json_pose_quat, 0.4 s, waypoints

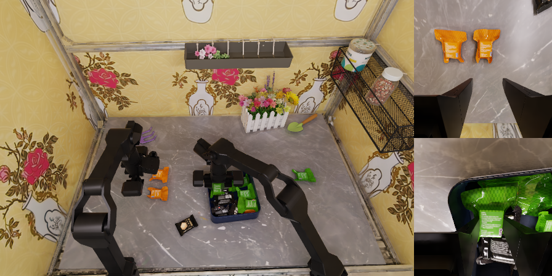R 327 13 38, -5 3 -100, -1 -100 -3, 30. L 324 295 125, 0 0 -100, -100 0 0, 44. Camera -116 53 898, 63 -1 -78, -3 -100 -1
{"right": {"position": [0.327, 0.013, 0.038], "rotation": [0.015, -1.000, 0.007, 0.025], "gripper": 0.030}, "left": {"position": [0.324, 0.295, 0.125], "rotation": [0.000, 0.709, -0.706, -0.002], "gripper": 0.044}}

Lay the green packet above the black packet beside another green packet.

{"right": {"position": [0.329, 0.012, 0.060], "gripper": 0.029}, "left": {"rotation": [-0.001, 0.708, -0.706, -0.002]}}
